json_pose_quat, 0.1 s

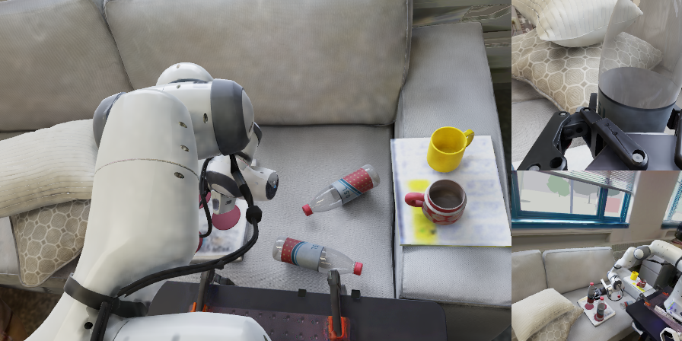R 534 366 151, 24 94 -24, 96 -26 -6, 67. Camera 0 -212 1069, 48 30 -82, 15 -95 -26
{"arm": {"position": [0.534, 0.366, 0.151], "rotation": [0.393, -0.635, -0.464, -0.476], "gripper": 0.067}}

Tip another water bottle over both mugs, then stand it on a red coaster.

{"arm": {"position": [0.533, 0.366, 0.149], "rotation": [0.395, -0.636, -0.462, -0.476], "gripper": 0.026}}
